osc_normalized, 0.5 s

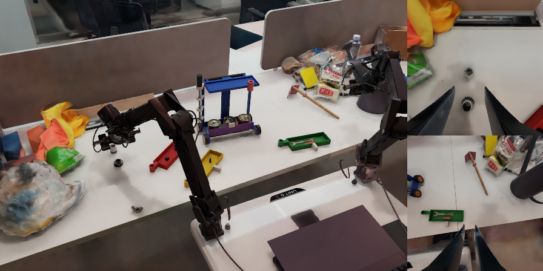R 214 -380 226, 56 -6 -82, -11 -99 0, 17. L 472 485 76, 65 4 -76, 5 -100 0, 52. Camera -663 619 930, 73 -32 -60, -40 -92 0

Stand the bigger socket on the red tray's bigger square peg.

[0.000, 0.000, 0.000, 0.000, 0.000, 0.000, 0.63, 0.017, 0.047, -0.010, 0.002, 0.001, -0.025, -0.20]
